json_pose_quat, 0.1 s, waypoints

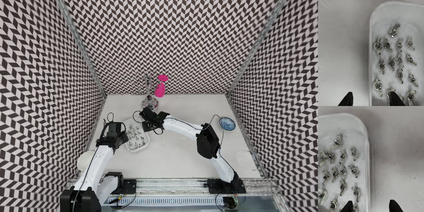R 337 152 113, 37 35 -86, 42 -89 -18, 42. L 251 311 117, 51 6 -86, 43 -88 20, 43. Camera -114 67 885, 63 0 -78, 0 -100 -1
{"right": {"position": [0.337, 0.152, 0.113], "rotation": [0.138, -0.946, -0.190, -0.223], "gripper": 0.042}, "left": {"position": [0.251, 0.311, 0.117], "rotation": [0.037, 0.933, 0.240, 0.266], "gripper": 0.043}}

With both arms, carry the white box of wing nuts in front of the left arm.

{"right": {"position": [0.336, 0.152, 0.109], "rotation": [0.136, -0.946, -0.192, -0.221], "gripper": 0.044}, "left": {"position": [0.251, 0.312, 0.117], "rotation": [0.033, 0.933, 0.240, 0.265], "gripper": 0.044}}
